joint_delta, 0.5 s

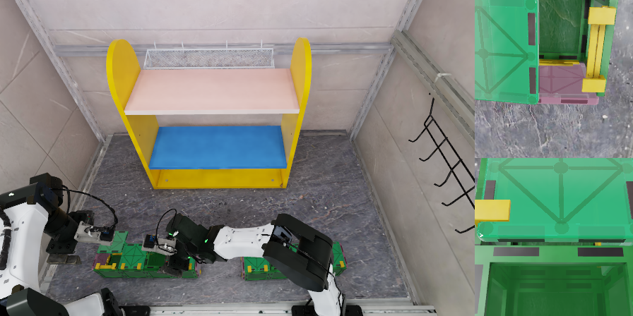R joints 66 113 67 1 -17 -16, 159 176 77, 1 74 -67, 100 -1 0, 81. L joints 23 69 64 -85 0 113, 159 374 181, 1 -1 -100, -100 0 -1, 93. Camera -123 -52 888, 64 0 -77, -1 -100 -1

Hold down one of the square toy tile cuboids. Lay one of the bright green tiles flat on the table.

R500500500500500500487 L414618552523469384501
